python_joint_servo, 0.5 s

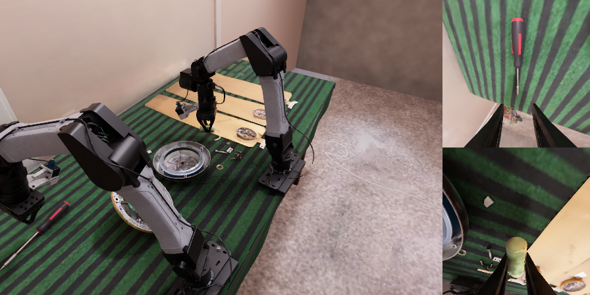R joints -3 104 72 -60 0 -31, 313 -245 61, -4 0 -100, 47 -89 -2, 27. L joints 20 113 96 -56 0 99, 418 386 123, 27 10 -96, -94 -18 -29, 45. Camera -240 488 700, 43 -65 -63, -83 -56 0
right.servo_j([-0.045, 1.807, 1.251, -1.051, 0.004, -0.534])
right.gripper.move(0.027)
left.servo_j([0.355, 1.977, 1.681, -0.982, 0.006, 1.730])
left.gripper.move(0.045)

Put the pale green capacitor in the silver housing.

right.servo_j([0.365, 1.837, 1.388, -1.112, 0.006, -0.141])
right.gripper.move(0.015)
